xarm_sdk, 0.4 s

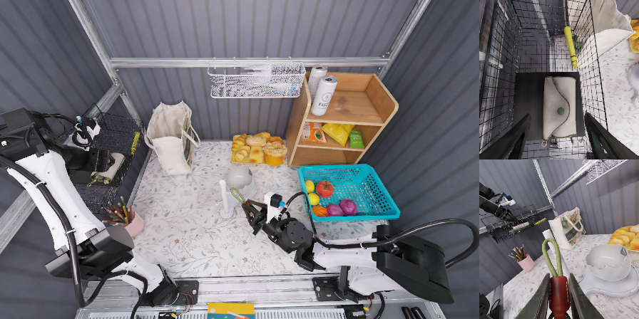R 229 27 202, 71 70 8, 67 -64 -39, 25. L 320 492 348, 59 9 -81, -4 -99 -14, 72. Camera -59 55 792, 64 -1 -77, -2 -100 -1
right.set_servo_cartesian([229.0, 26.7, 202.3, -78.5, -66.5, -56.2])
right.set_gripper_position(241)
left.set_servo_cartesian([319.8, 492.5, 348.0, -170.5, -35.2, -7.9])
left.set_gripper_position(681)

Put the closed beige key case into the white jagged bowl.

right.set_servo_cartesian([237.0, 36.5, 187.2, -80.6, -66.8, -54.7])
right.set_gripper_position(190)
left.set_servo_cartesian([320.4, 495.5, 326.9, -170.6, -35.7, -8.2])
left.set_gripper_position(677)
